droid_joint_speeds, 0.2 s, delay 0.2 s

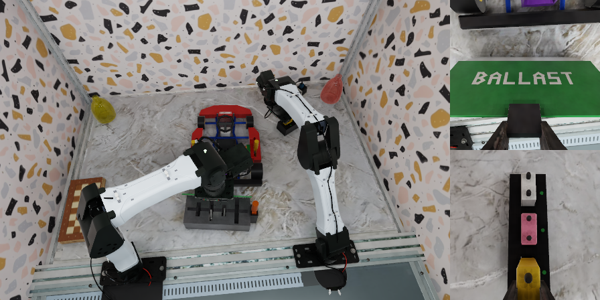R joints 14 136 124 -69 33 70, 503 -273 92, 27 -49 -83, -86 -51 3, 18. L joints -63 97 90 -79 -7 -55, 162 28 173, 15 -2 -99, -13 -99 0, 28. Camera -157 17 910, 54 -3 -84, -8 -100 -2

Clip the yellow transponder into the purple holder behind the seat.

[-0.01, 0.05, 0.18, -0.14, 0.00, -0.01, 0.83, -0.28, -0.17, -0.53, 0.34, -0.03, -0.25, 0.73]
